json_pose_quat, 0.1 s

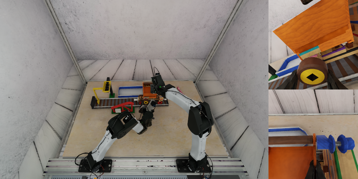R 507 -110 179, 74 -2 -67, 0 -100 3, 4. L 417 -29 102, 100 1 -1, 1 -90 -44, 51. Camera -125 54 880, 66 1 -75, 0 -100 -1
{"right": {"position": [0.507, -0.110, 0.179], "rotation": [0.014, 0.913, 0.005, 0.407], "gripper": 0.004}, "left": {"position": [0.417, -0.029, 0.102], "rotation": [0.164, -0.695, 0.157, -0.682], "gripper": 0.051}}

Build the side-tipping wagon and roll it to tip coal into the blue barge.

{"right": {"position": [0.505, -0.111, 0.177], "rotation": [0.019, 0.915, 0.007, 0.403], "gripper": 0.000}, "left": {"position": [0.424, -0.027, 0.102], "rotation": [0.168, -0.694, 0.160, -0.682], "gripper": 0.010}}
